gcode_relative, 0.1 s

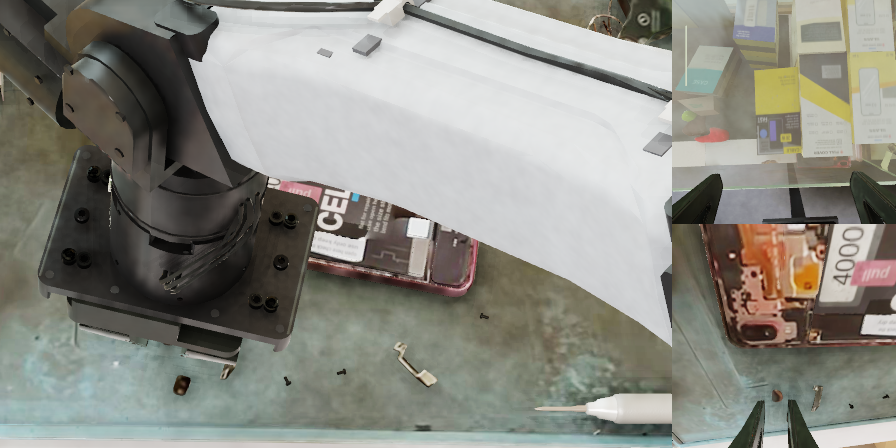R 285 -37 21, -1 1 -100, -26 -97 0, 18. L 275 347 305, 47 -2 -88, -2 -100 1, 92. Camera 2 -4 700, 44 -15 -89, -7 -99 13

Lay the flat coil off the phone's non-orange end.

T1 G91 G1 X0.1 Y-0.3 Z0.7 A0.0 B0.0 C0.0 S18.5
